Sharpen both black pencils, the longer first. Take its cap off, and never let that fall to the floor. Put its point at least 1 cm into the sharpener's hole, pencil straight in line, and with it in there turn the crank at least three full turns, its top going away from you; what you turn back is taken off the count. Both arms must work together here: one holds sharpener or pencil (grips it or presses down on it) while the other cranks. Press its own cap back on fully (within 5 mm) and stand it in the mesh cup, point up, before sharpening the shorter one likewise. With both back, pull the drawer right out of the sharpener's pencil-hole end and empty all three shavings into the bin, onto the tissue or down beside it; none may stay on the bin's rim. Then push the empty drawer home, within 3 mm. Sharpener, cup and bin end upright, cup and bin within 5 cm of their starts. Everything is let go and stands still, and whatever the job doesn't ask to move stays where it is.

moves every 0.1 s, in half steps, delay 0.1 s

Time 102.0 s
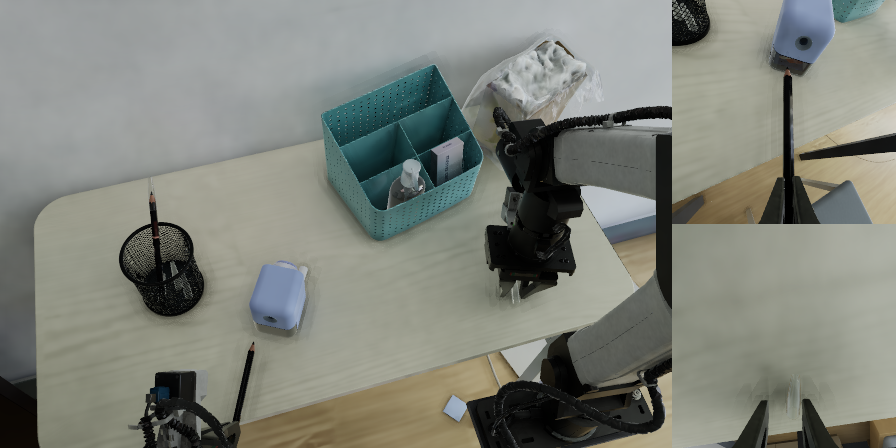C558 R562685334498598482600500492024 L474673289532564570594468486006

L514488503
R500478500 L506494503
R498456498 L502496502
R488432488500502500540
R477410483502502500540
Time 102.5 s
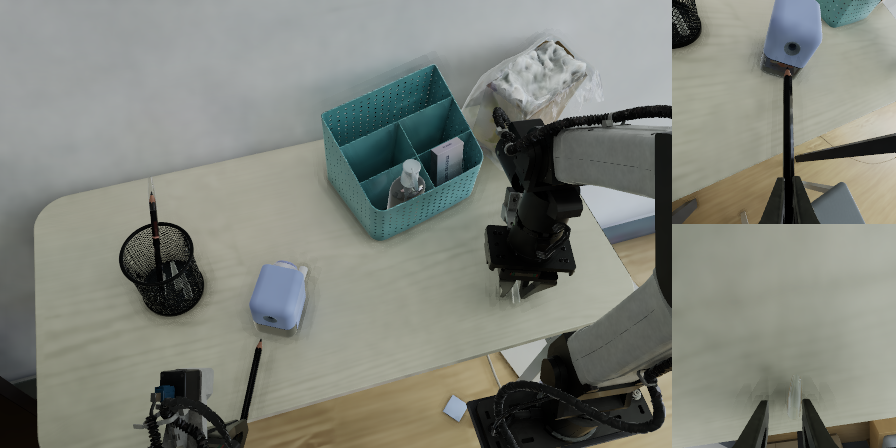C558 R562684334498598482600500492033 L476672289534563570593466485006

R459412466504504501537
R449422448502508500517
R446436437498510500509
R437440446498514500500
R429442456500518502500
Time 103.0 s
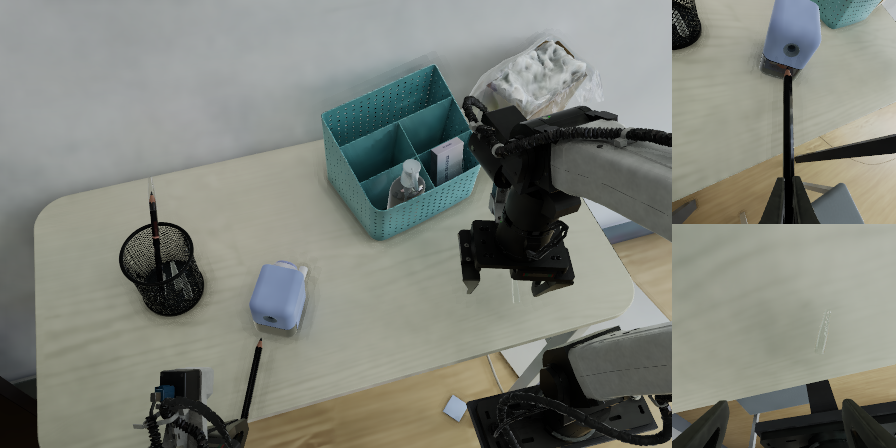C558 R555672330500599487600499495079 L476672289534562570593466485006

R421442465502520502500
R418444473503522505500
R417446478503522505500
R418450483502522502500
R415456486500520500500
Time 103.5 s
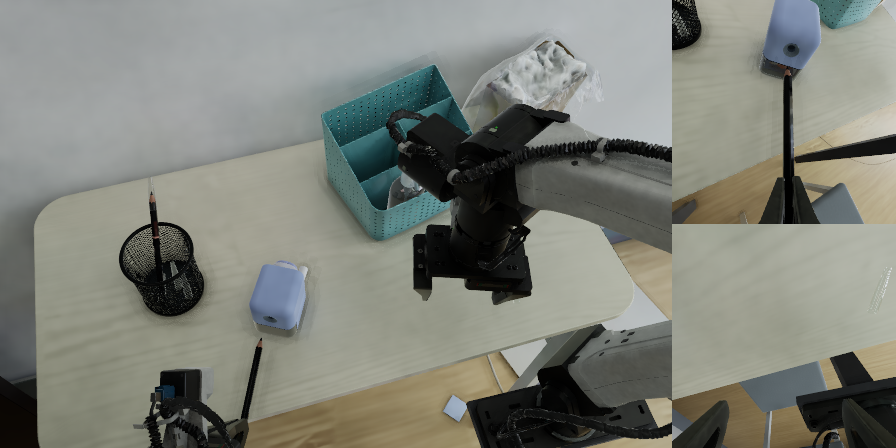C558 R538664324500600491600500492079 L476672289534562570593466485006

R414460490500520500500
R416460493500518500500
R418460495502518500500
R415462497502516500500
R417464497502514500500
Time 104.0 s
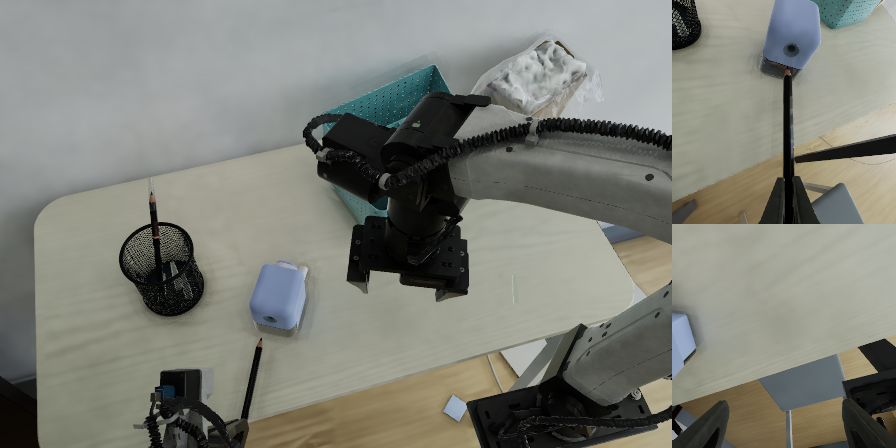C558 R520659323499600493599500486079 L476672289534562570593466485006

R418468501502514498500
R420470506502514498500
R422472506505512497500
R424482514507512497500
R427490521507512495500
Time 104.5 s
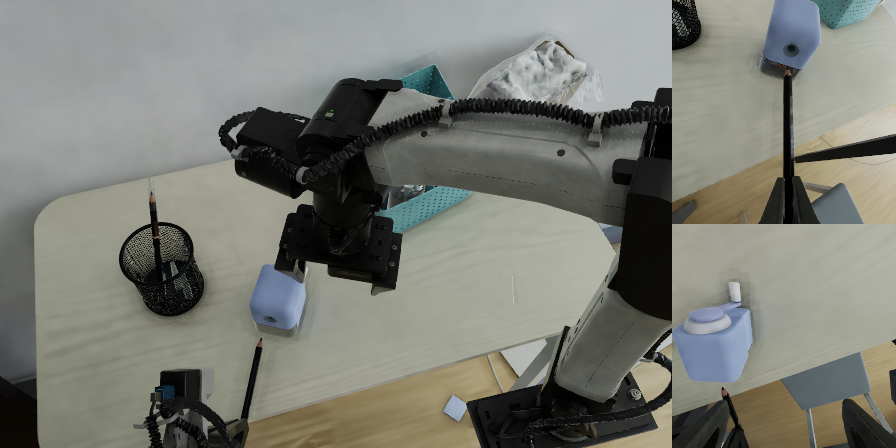C558 R501656325497600495598502481079 L476672289534562570593466485006

R432496526507512495500
R456494518505508495500
R468498517505506495500
R475502516505506495500
R470506517505506497500
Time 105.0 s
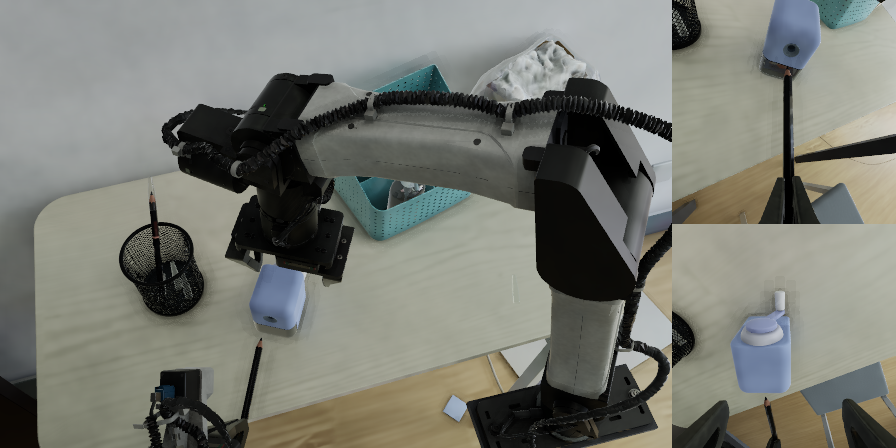C558 R490658329498600497597501477079 L476672289534562570593466485006

R473508515505504497500
R477500512506502499500
R482500511506502501500
R484500507506502501500
R484506507506502503500
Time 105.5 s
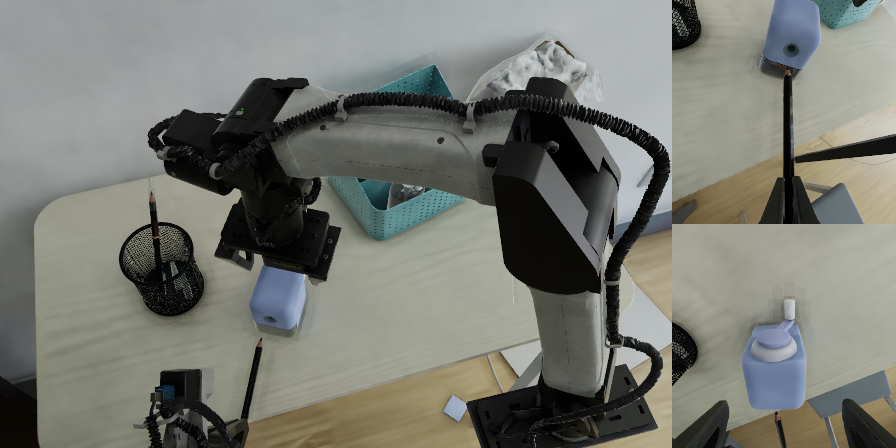C558 R487661331501600497597499475079 L476672289534562570593466485006

R485510505
R487514504
R491516502
R496514501
R496510501
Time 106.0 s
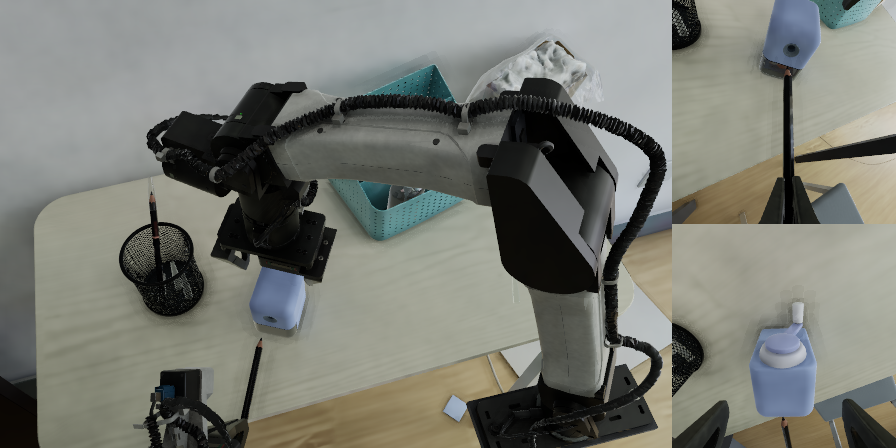C558 R486662332499600499597501474079 L476672289534562570593466485006

R498506500
R498506500
R500506498
R500506498
R500504498
hold
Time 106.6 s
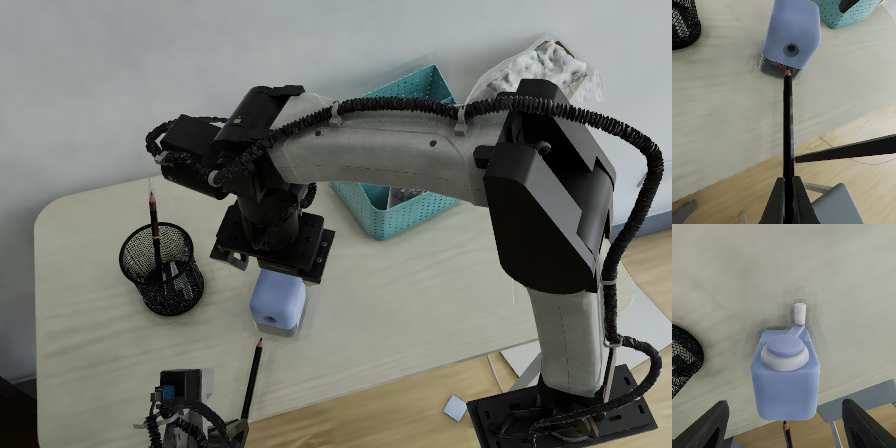C558 R485663332499600499597501474079 L476672289534562570593466485006

hold
hold
hold
hold
R497512495500496500500 L501496504500496498504
R496526489500492498500 L504492509501494496500
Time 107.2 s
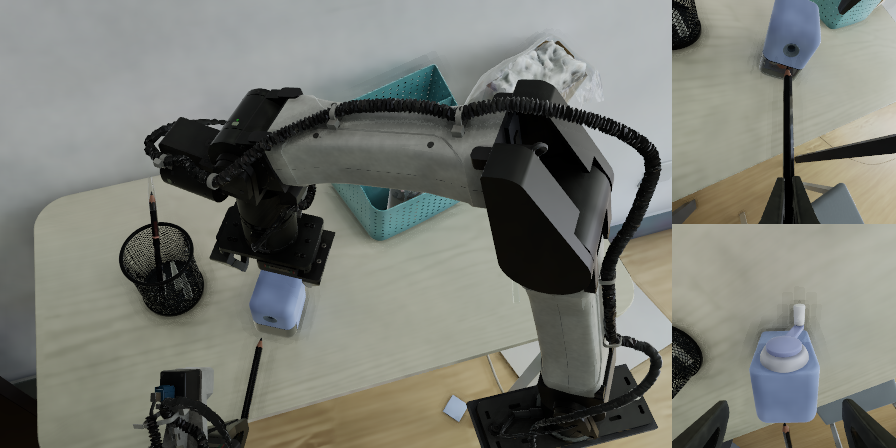C558 R485664332500600500597500474079 L476672289534562570593466486006

R496540489500490498500 L506490511500494498500
R498542491500492500500 L506494513500492498500
R496530499 L502498509
R493522503 L499502506
R491518504501496504500 L497502504
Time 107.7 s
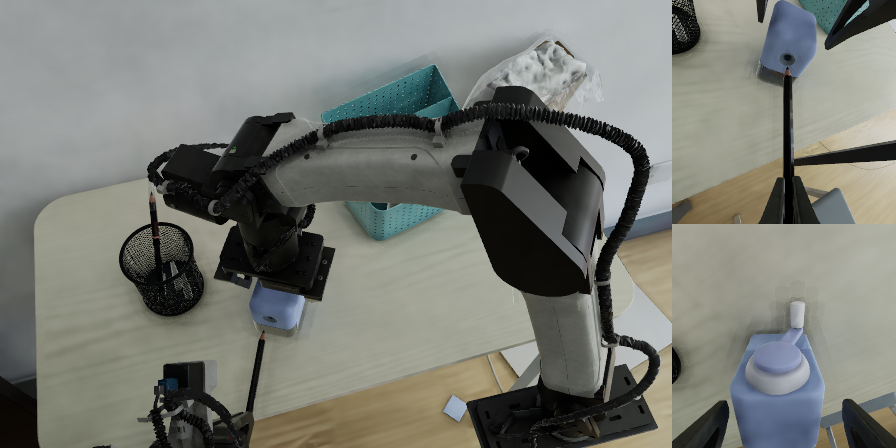C558 R486670329501600500597498476079 L478670291533562571593464488006

R495520503 L497502504
R498518502
R498512502
R498504502
R498502502500496500494
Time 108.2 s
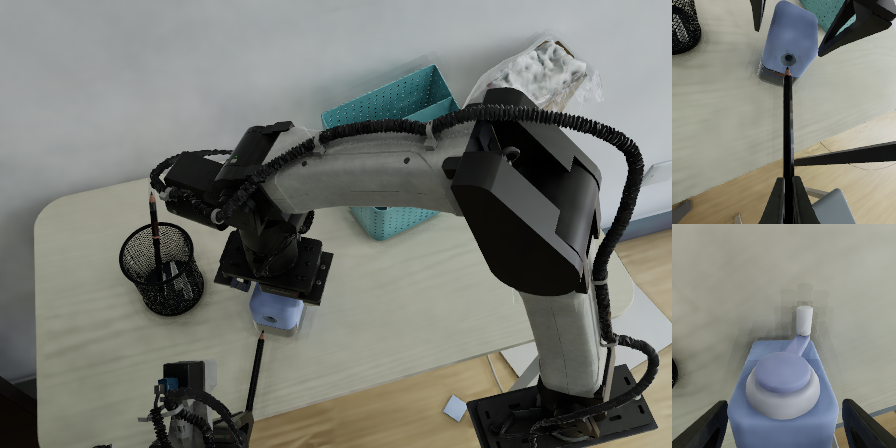C558 R485673330500600500597500476079 L478670291533562571593464489006

R500502502500496500494
R500500502500496500488
R500500502500496500488
R500498502500496500488
R500498502500498500488
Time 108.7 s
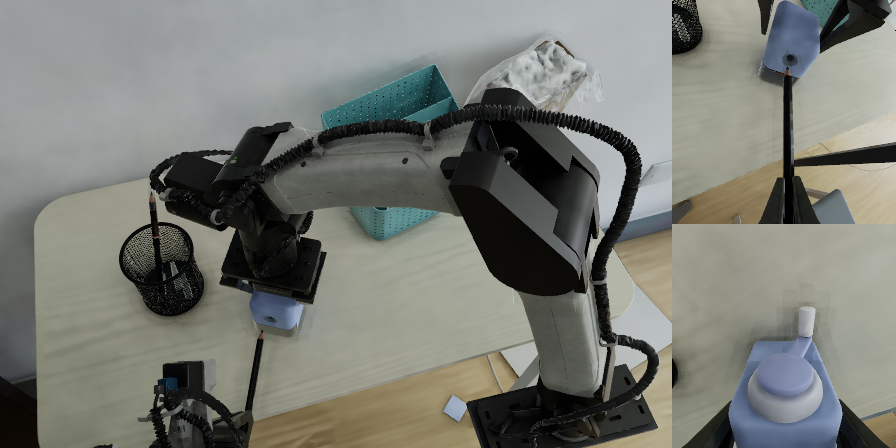C558 R485674330500600500597500477063 L477670291532562572593464489006

R500498502500498500488
R500498502500500500488
R500498502500500500494
R500498500500500500494
R500500500500500500494
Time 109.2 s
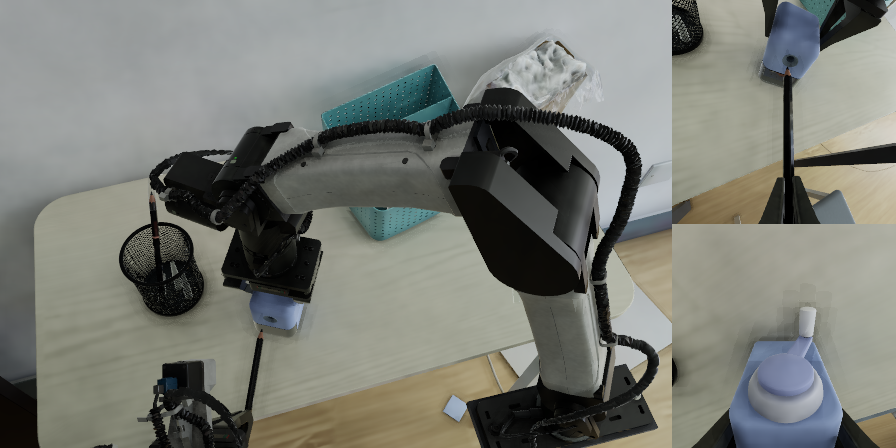C558 R485674330500600500598500478056 L477670291532562572593464489006

R500500500500500500504
R500494500
R500490500
R500484500
R500482500
R500482500
R500482502
R500482502
R500482502
R500484500
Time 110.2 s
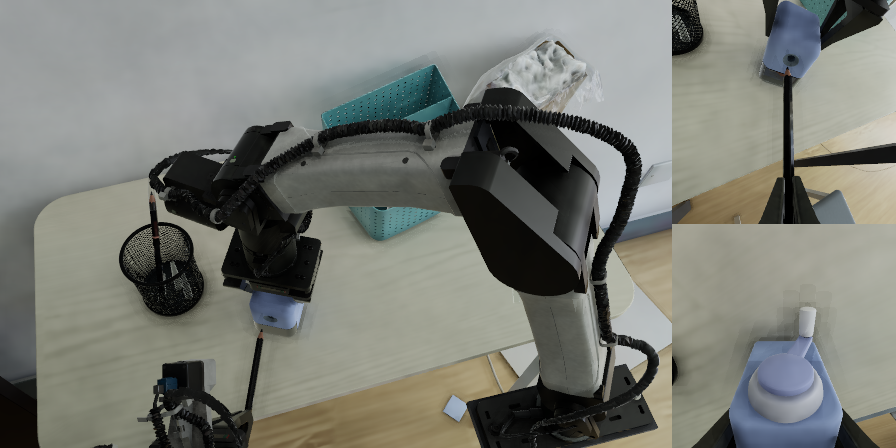C558 R485673330501600500598499479056 L477670291532562572593464489006

R500484500
R500486500
R500490500
R500492500
R500494500
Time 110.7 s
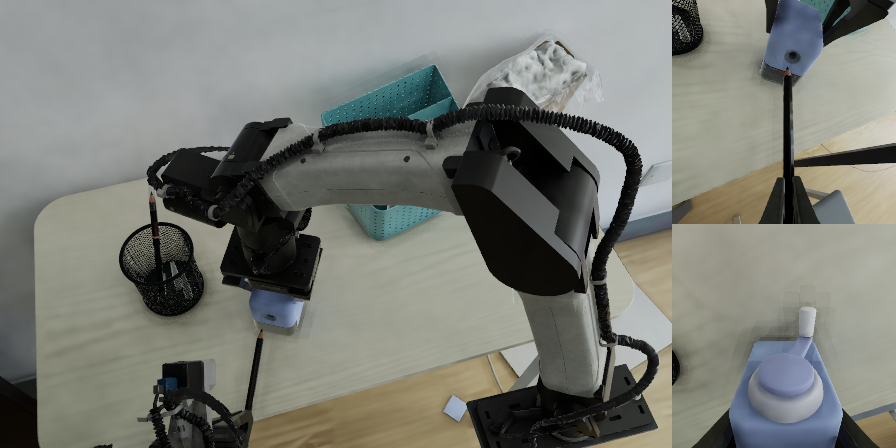C558 R485672330501600500598499479056 L477670291532562572593464489006

R498494500
R498496500
R498496502
R498496502
R498496502
R498496500
R498496500
R500496502
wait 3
R497496495
R494496489500498502500
R492496486
R491496480500494502500
R490496478500494502500
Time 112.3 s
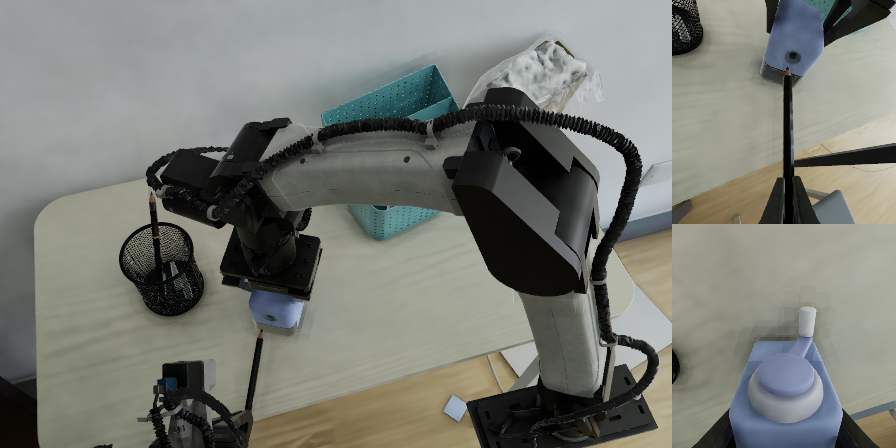C558 R485672329501600500598499479056 L477670291532562572593464489006

R490496478500494502500
R490496478500494502500
R492496478500494502500
R490496478500492502500
R492496478500492502500
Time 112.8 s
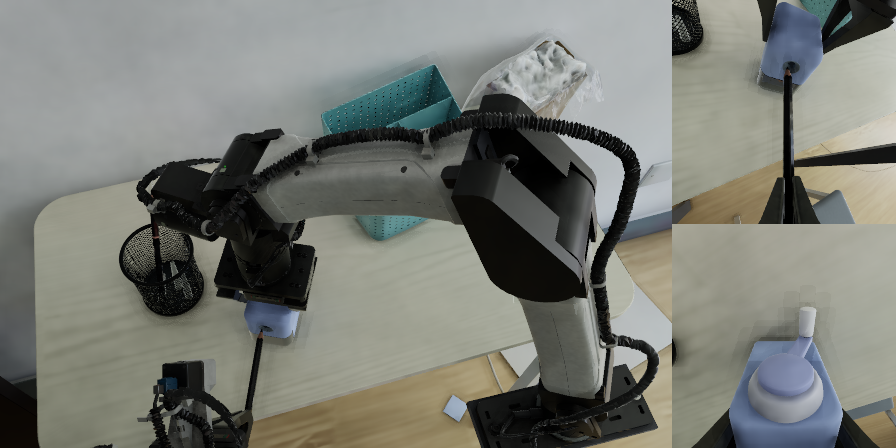C558 R483672326501600500598499482056 L477670291532562572593464489006

R492496478500492502500
R492496478500492502500
R492496478500492502500
R492496478500492502500
R493496482
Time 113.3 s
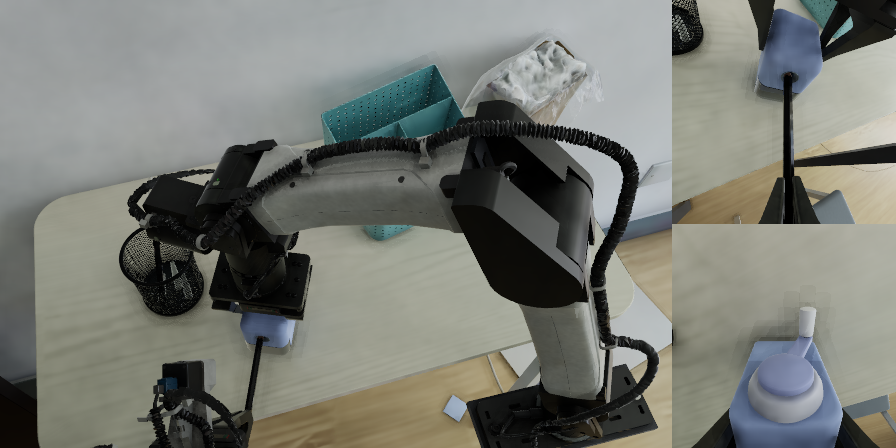C558 R482672323501600500599499486056 L477670291532562572593464489006

R493498482
R493498482
R495496483
R493496482495496503500
R493498482495496503500
R495498483495496503500
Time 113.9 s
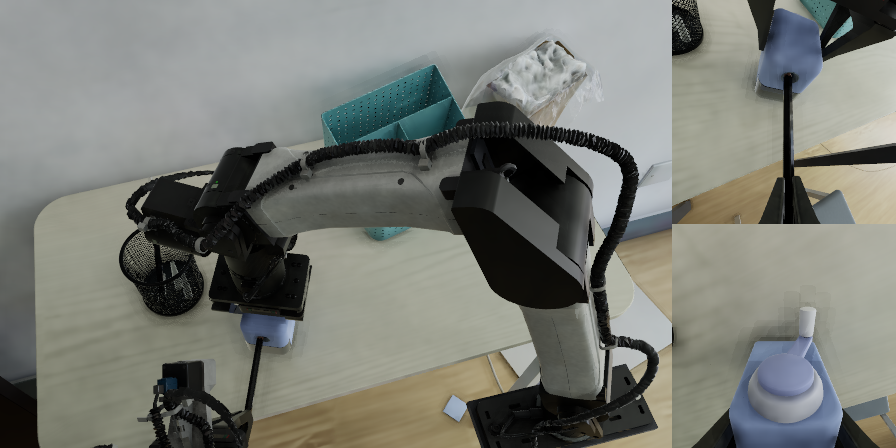C558 R482672323502600501599498486056 L477670291532562572593464489006

R495498485
R495498485
R495498485
R496498487
R496498487
R496498487
R496500487
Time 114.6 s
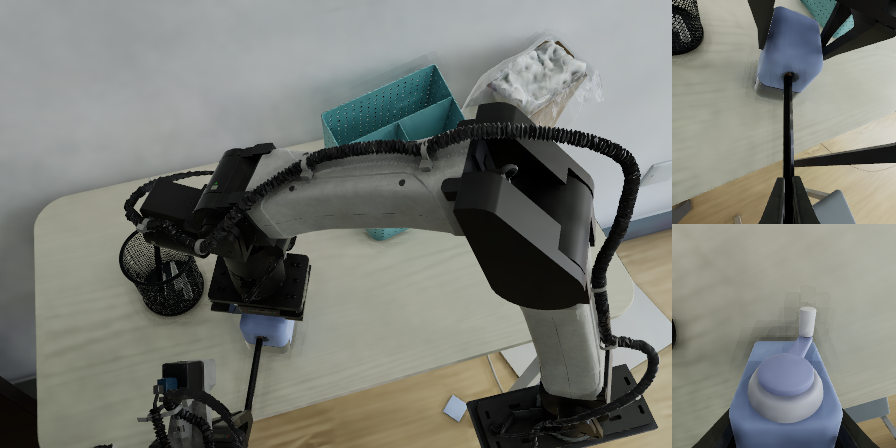C558 R482671323501600503599499487056 L477670291532562572593465489006

R496502487
R496502487
R498502487
R498502487
R498502489
R498502489
R498502489
R498502489
R498502489
R498502489
R498502489
R498502489
R504502503496504501500
R508502514496506501500
R510502524496510501500
R513502531496512501500
R516502535498512500500
R516502535502510498500
R519502542505510497500
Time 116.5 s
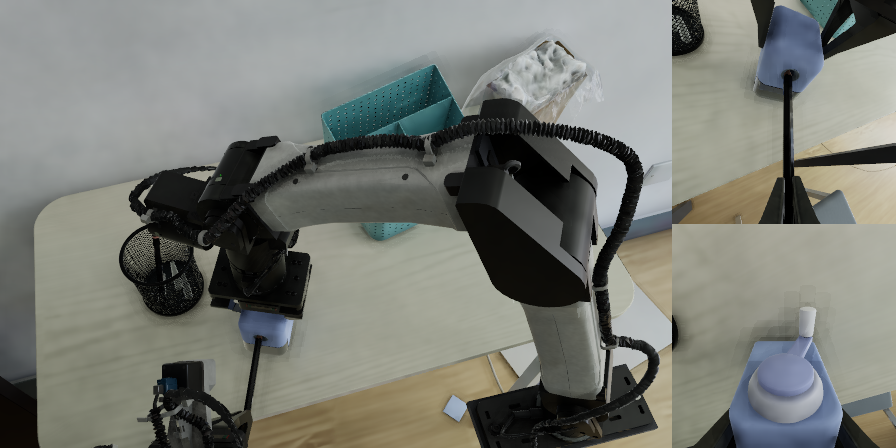C558 R482671323499600498599500485056 L477670291532562572593465489006

R520502546507510495500
R526504560511512494500
R528504566514514492500 L503502496
R530504569516514493500 L503502496
R530504567518512491500 L503504496
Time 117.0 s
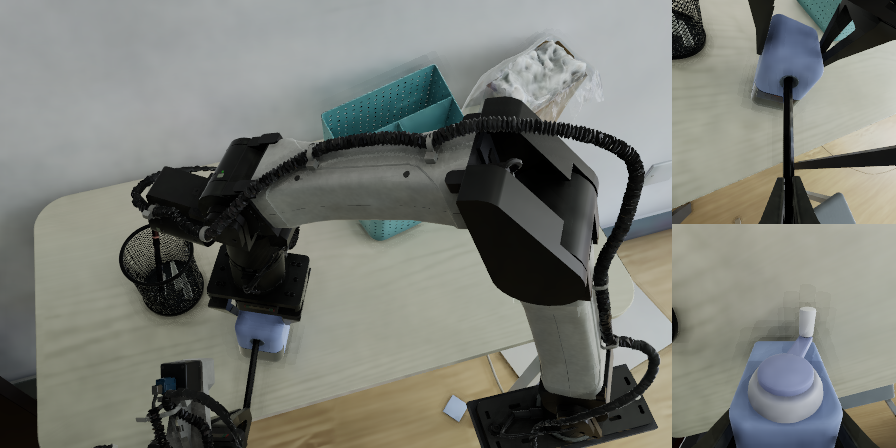C558 R481671321497600492599502484056 L477670292531561573593465489006

R530504567518512491500 L503504496
R530506567520510489500 L503504496
R530506567520510489500 L503504496
R530506567520510489500 L503504496
R530506567520510489500 L503504496
R528506560520508489500 L503504496
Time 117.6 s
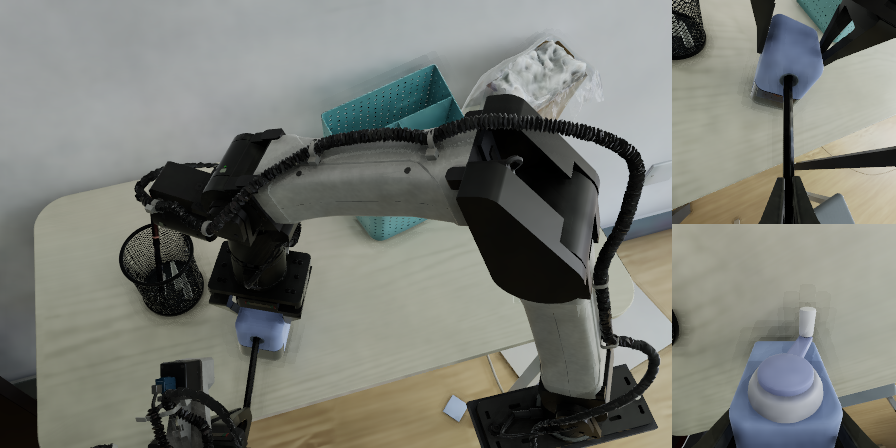C558 R481671323496600491598502482056 L477670292531561573593465489006

R524504547520506489500
R517506530518502491500
R512504521514500492500 L499494504
R512506514509500494500 L499494504
R506504509507500495500 L499494504
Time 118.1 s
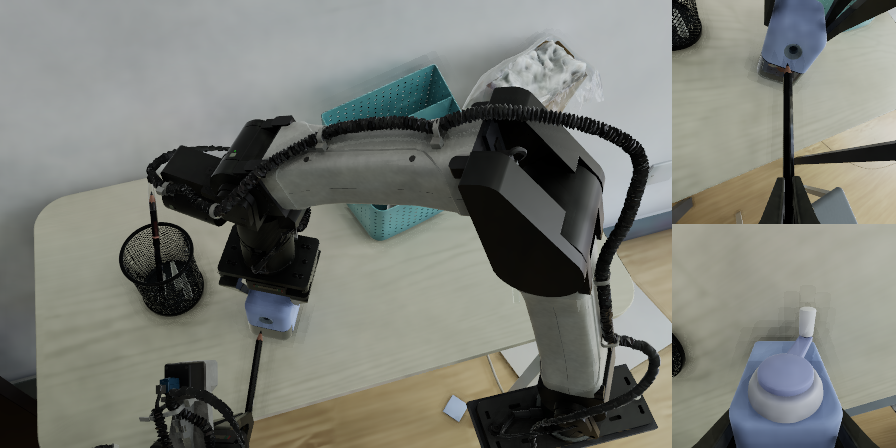C558 R484671328498600497598501479056 L477671291532563571593465489006

R505504505 L499494504
R502502502 L499494504
L499494504
L499494504
R500502498 L499494504
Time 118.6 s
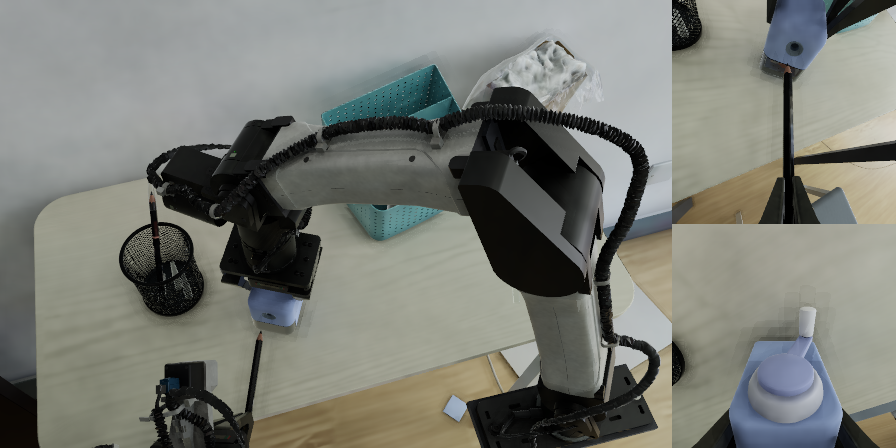C558 R485671330500600500598500479056 L477671291532563571593465489006

L500494502
L500496502
L500496500
hold
hold
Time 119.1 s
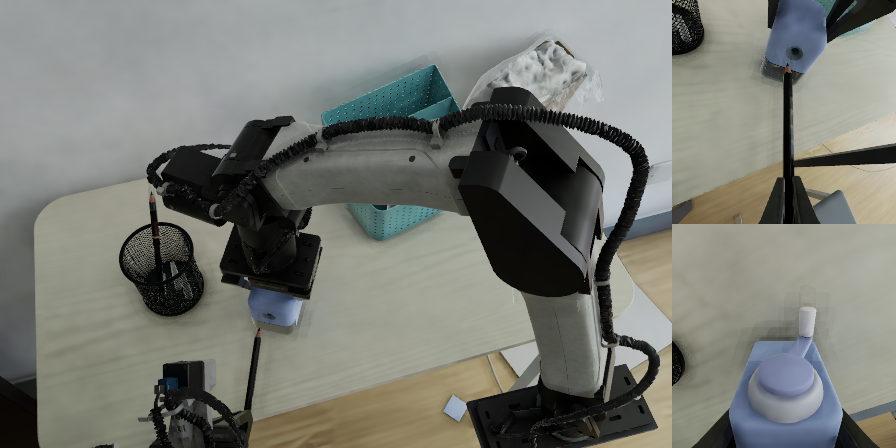C558 R485671330500600500598500479056 L477671291532562572593465489006

hold
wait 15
L506500503500498502500
L509500506
L513502508499496504500
L508508510501496508500
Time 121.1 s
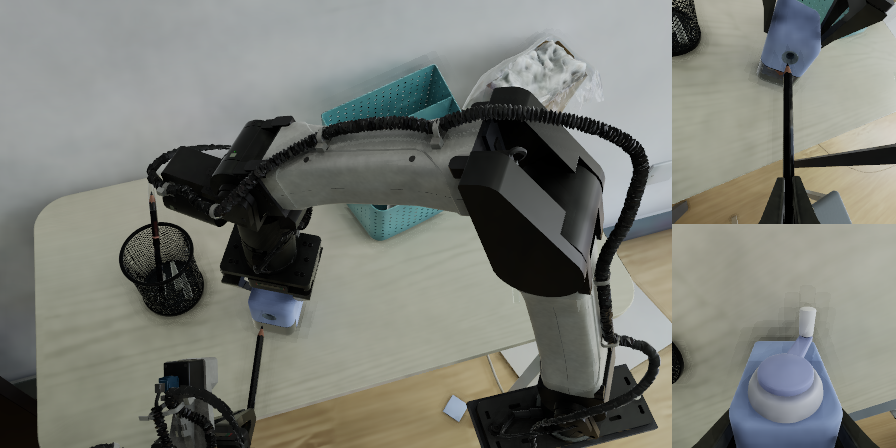C558 R485671330500600500598500479056 L479669292532561572592463490006

L505512507501496508500
L499512504501498506500
L495510503499498506500
L495510503
L495510503
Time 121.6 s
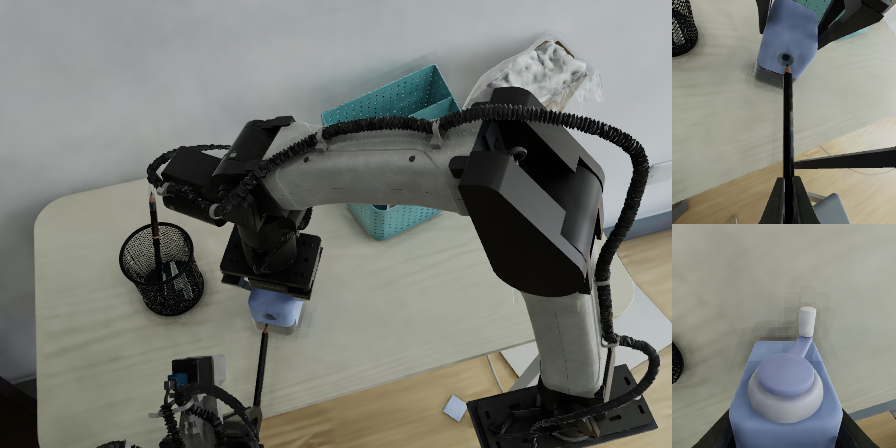C558 R485671330500600500598500479056 L480669292531562572593464491006

L497510504
L498506502
hold
hold
hold
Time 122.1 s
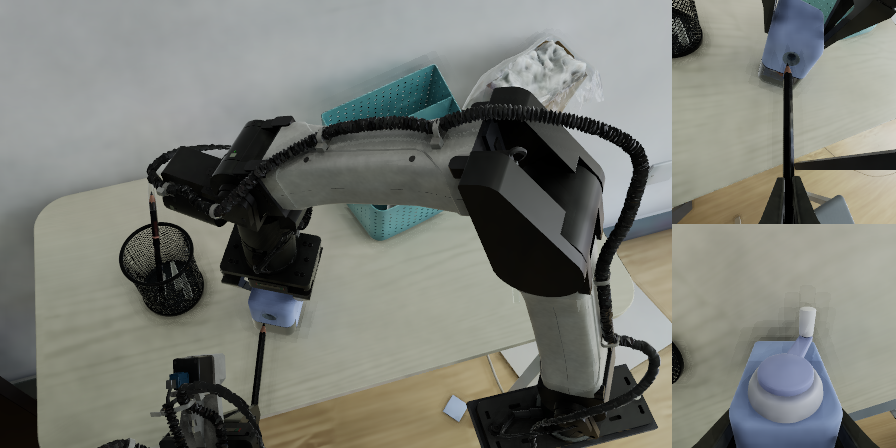C558 R485671330500600500598500479056 L479670293529562573594466492006

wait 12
L504502501
L506502503500500502500
L507502505500498502500
L507502507
L505500505
hold
L504500499
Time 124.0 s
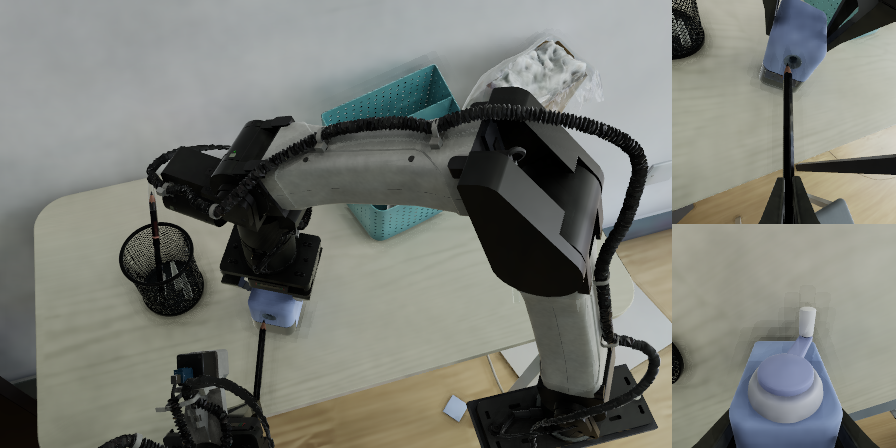C558 R485671330500600500598500479056 L480671294526563573594467494006

L504500499
L504500499
hold
hold
hold
hold
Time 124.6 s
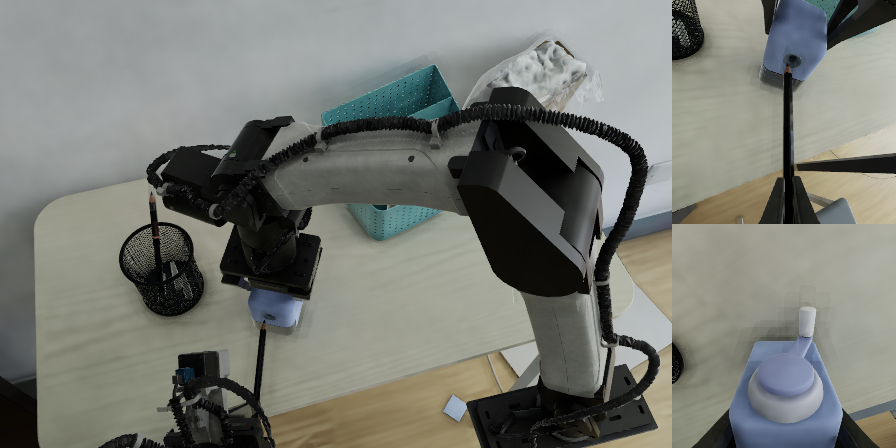C558 R485671330500600500598500479056 L480671294526563573595468493006

hold
hold
hold
hold
hold
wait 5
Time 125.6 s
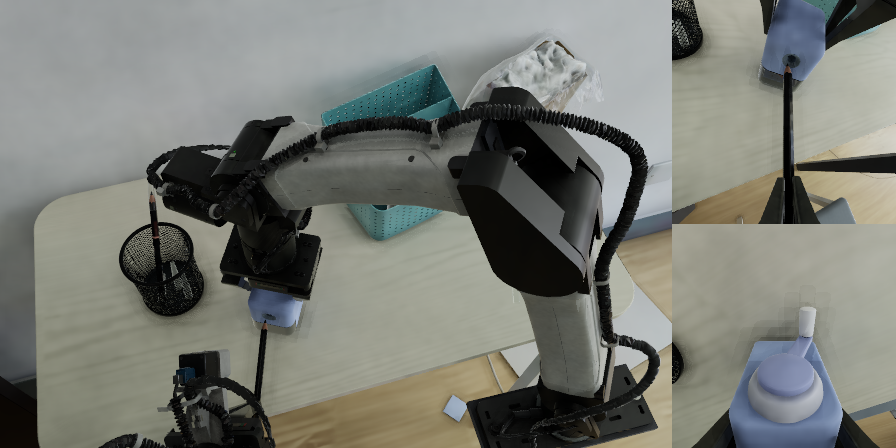C558 R485671330500600500598500479056 L480671294527563573595468493006

hold
R497500493500496500500
R496500489
R494500487500494500500
R495500485500492500500
R493500480500492500500
R491502480500492500500
R491500480500492500500
R493500480500492500500
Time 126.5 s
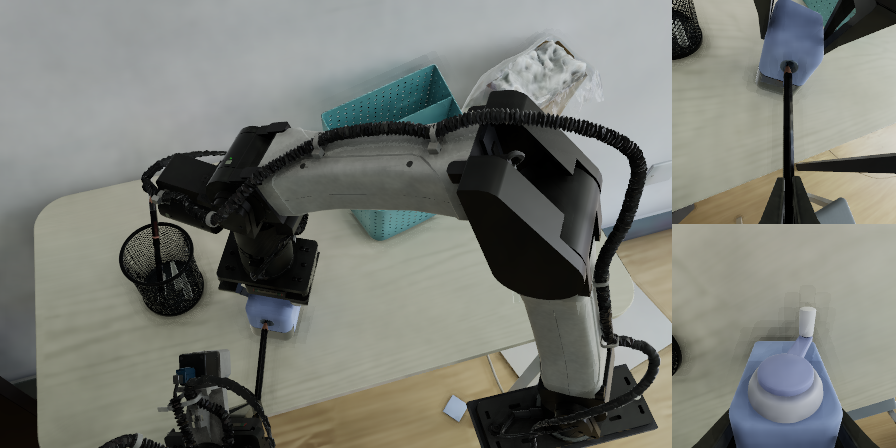C558 R484671327500600500598500481056 L480671294527563573594468493006

R493500480500492500500
R493500480500492500500
R495500485500492500500
R496500489
R497500493
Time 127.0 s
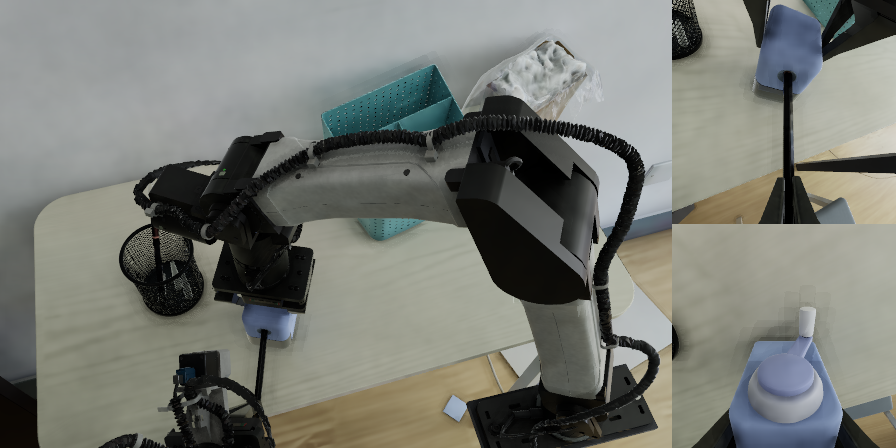C558 R483671325500600500599500484056 L480671294527563573594468493006

R499500494
R499500494
R499500494
R499500494
hold
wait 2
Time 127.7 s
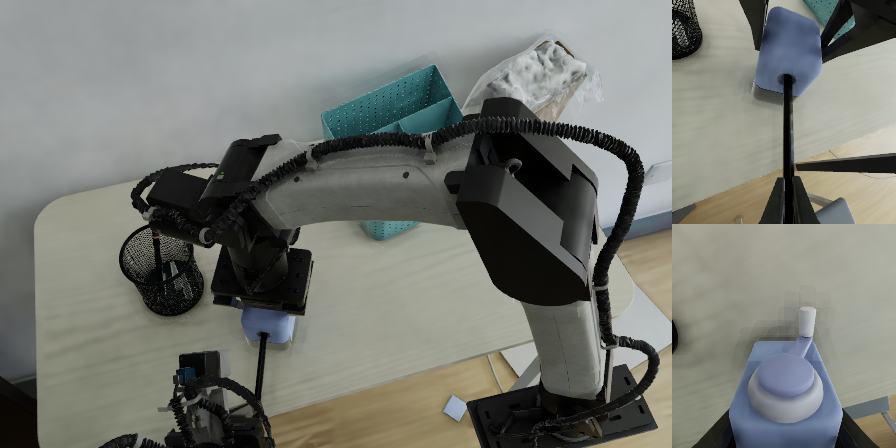C558 R482671324500600500599500486056 L480671294527563573594468493006

hold
R501500496500496500490 L498500500500498500490
R501500492500490500490
R502500488500490500490
R503500486500494500490
R503500484
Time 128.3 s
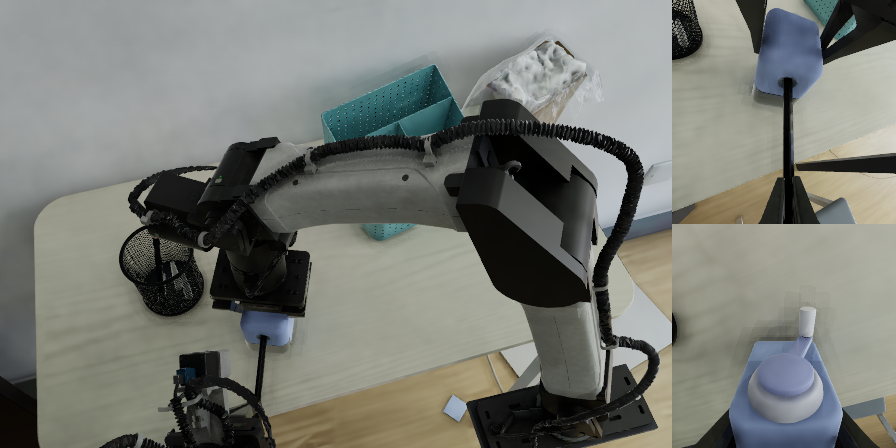C558 R482671323500600500599500489056 L480671294527563573594468493006

R505500485
R505500483
R505500483
R506500479
R506500477
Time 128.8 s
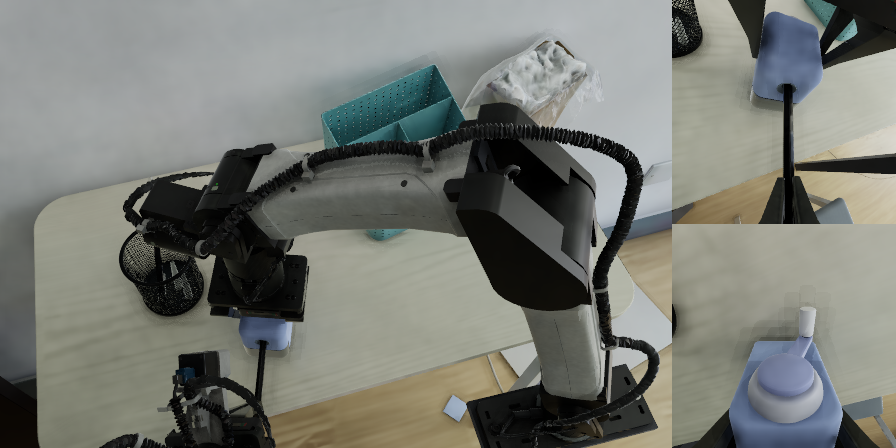C558 R482671322501600501600500492056 L480671294527563573594467494006

R506506479 L500502502
R506510479 L500504502
R506512481 L499508504
R503514482 L497508504
R505510483 L497506504
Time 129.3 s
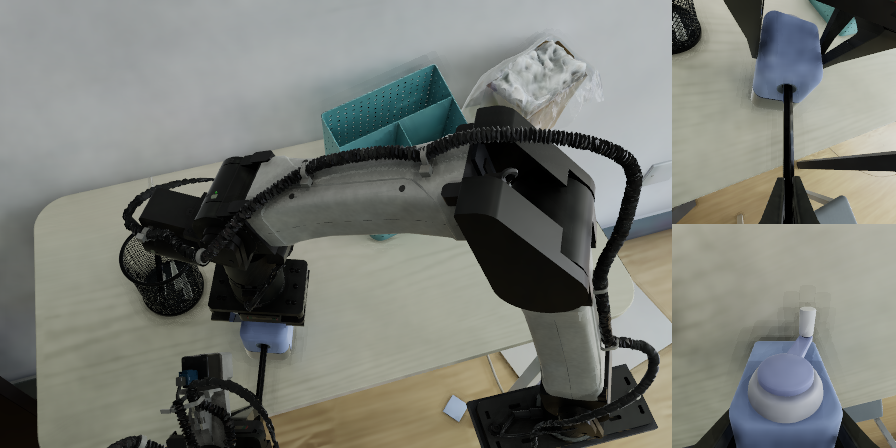C558 R482672321501600502600499492056 L480672293527564572595468493006

R505508483 L499504504
R505506483496502501524 L499502504504500499540
R505506483496502501525 L499502504504500499540
R507504485496504499517 L499500504503500496540
R507504493 L499500504503500496538
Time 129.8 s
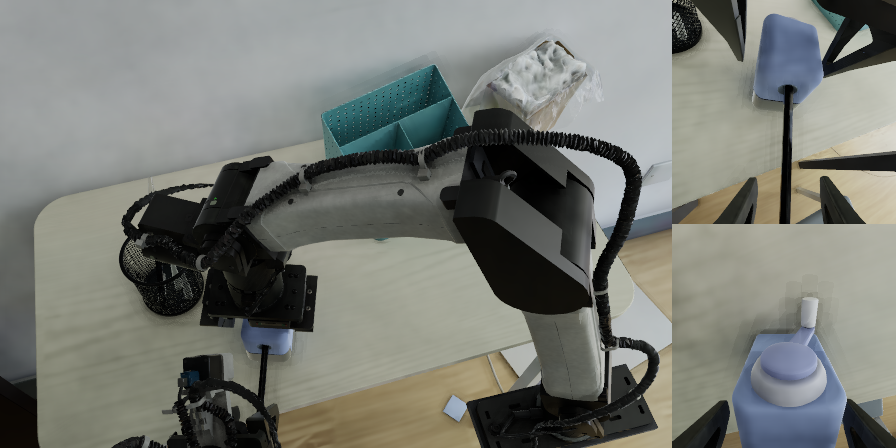C558 R481673319501600500600500493079 L480672293526564572595469493048

R506502499 L497500504502500498531
L495502503502500500512
L493504503
R497494504 L494502501
R495494503 L496502501
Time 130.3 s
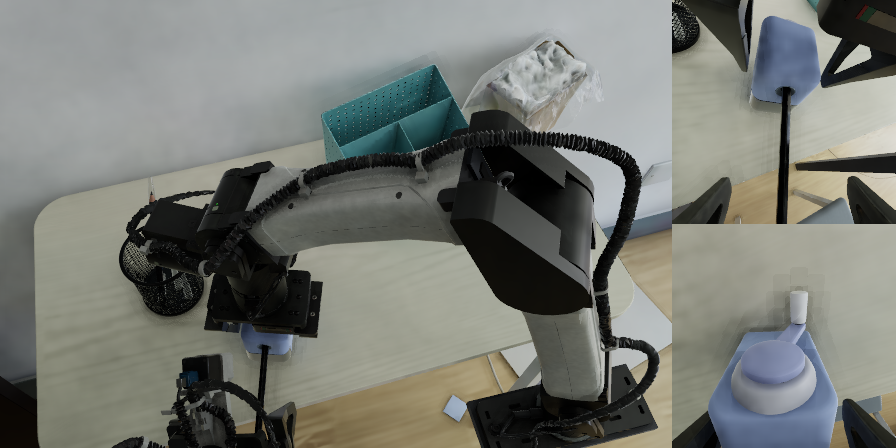C558 R483674318502600499600498491080 L481672294527563573594467493082

R495494503
R495494503
R496470509
R497446514
R497422528494502509500 L501500514501500508500
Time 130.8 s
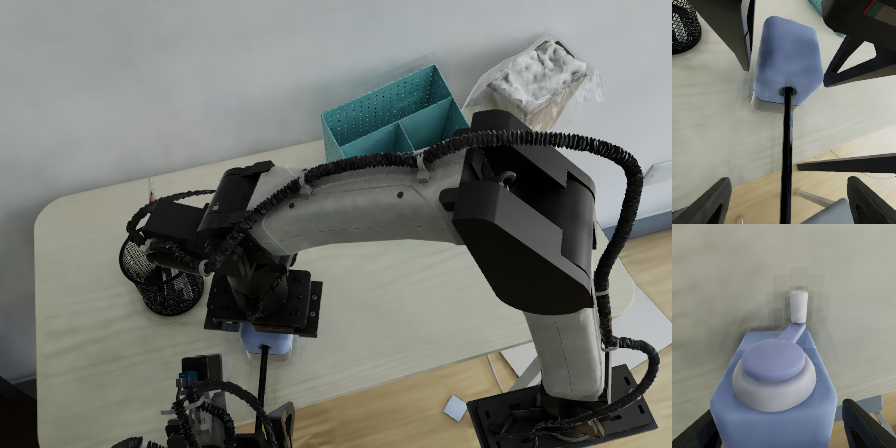C558 R483674318502600499600498491080 L480673294526563573595468493082

R501408539488504512500 L503500529501498514500
R509424538486504510500 L505500527501500516500
R513444539475502512500 L516500535502502523500
R514458535467502516500 L522498545501504529500
R508462542461504521500 L522498559502502535500
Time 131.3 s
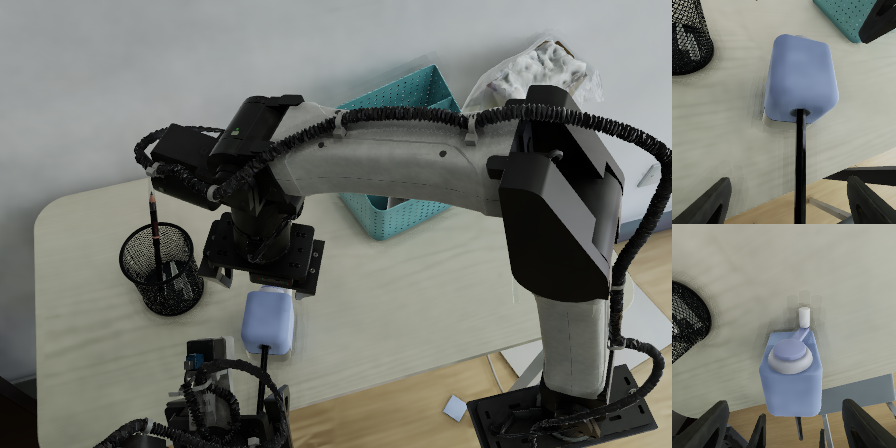C558 R482661327492599493598507484080 L478673300518564575597478495082

R505460548458506527500 L521500561501504539500
R498460542458504531500 L518504556498506534500
R495464538456502530500 L515506554497506530500
R494470531456502530460 L511508551496506522500
R493480529454502528460 L517508550495508513500
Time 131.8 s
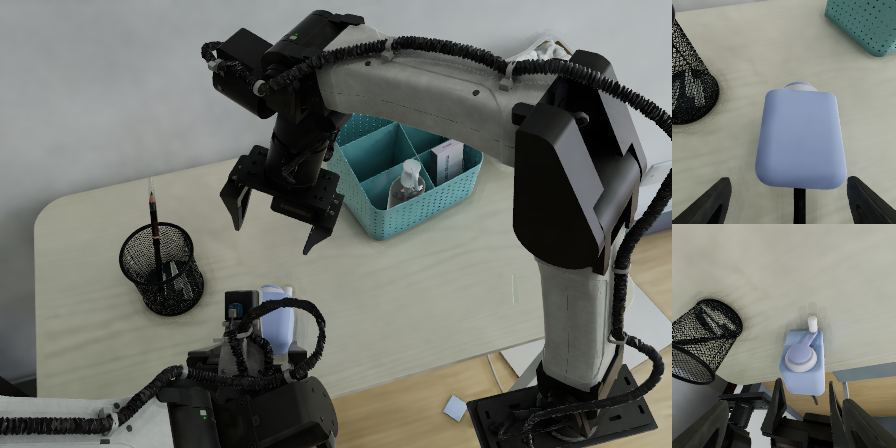C558 R484653338474593476594519471080 L480673312504564577600496498082

R493494503460498521473 L523506549495508505500
R491498480468496517493 L530504548496510499500
R491502472478494510500 L531504530494510497500
R494506477483494505500 L534502514495510495500
R497508483487494502500 L534502502495508495460
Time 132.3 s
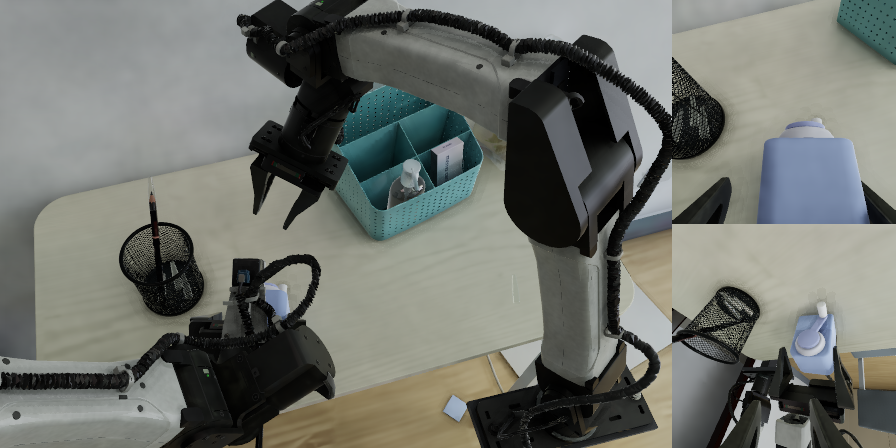C558 R484649342459583462589526463034 L478674322499564577600505498082

R499510486490494500500 L532502502495506493460
R500510488492494501500 L528502501495504493460
R500510488492494499500 L527502499495504493460
R500512488492494499500 L525502498495504495460
R501512492492496497500 L517504497497504495460
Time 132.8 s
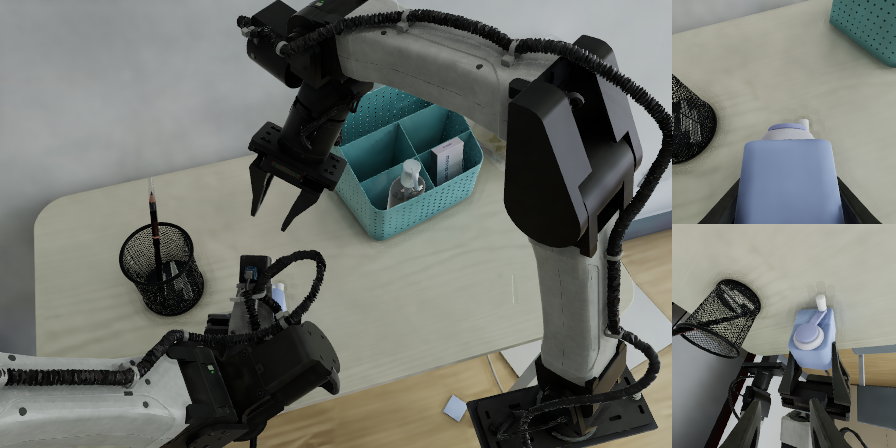C558 R483649341459582460589527463034 L480674323501564577600504496057

R499512494494498497500 L511504498
R498508498 L507504497
L505484497
L503466496
L499446494492506499490
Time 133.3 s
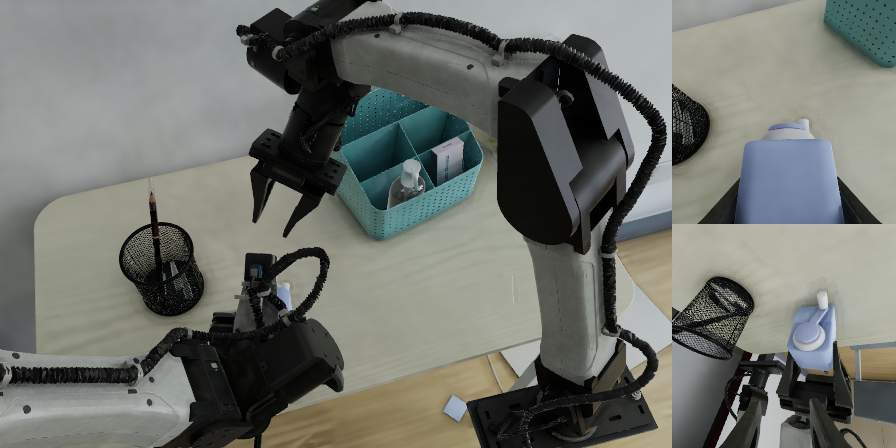C558 R484650340460581457590525464034 L482674323502565576600503495057

L489428492491510502490
L480412488487516504490
L472412487485520505490
L468434488486518510490
L468450484486520512490
